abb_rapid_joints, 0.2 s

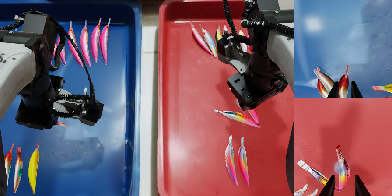R joints 3 131 105 -65 0 -30, 437 -210 25, -1 0 -100, 53 -85 0, 31. L joints -6 123 91 -59 0 94, 400 191 22, -1 1 -100, -98 17 1, 20. Camera 10 3 859, 46 -1 -89, -1 -100 0
T_ROB_R: MoveAbsJ [2.8,131.0,105.2,-64.8,0.2,-29.6], vmax, fine, tool0;
T_ROB_R: g_MoveTo 30.8;
T_ROB_L: MoveAbsJ [-5.7,122.8,91.3,-58.7,-0.2,94.4], vmax, fine, tool0;
T_ROB_L: g_MoveTo 20.3;

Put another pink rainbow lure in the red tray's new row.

T_ROB_R: MoveAbsJ [3.0,130.9,104.2,-64.1,0.2,-29.0], vmax, fine, tool0;
T_ROB_R: g_MoveTo 31.3;
T_ROB_L: MoveAbsJ [-5.5,123.1,91.7,-59.4,-0.4,94.6], vmax, fine, tool0;
T_ROB_L: g_MoveTo 20.1;
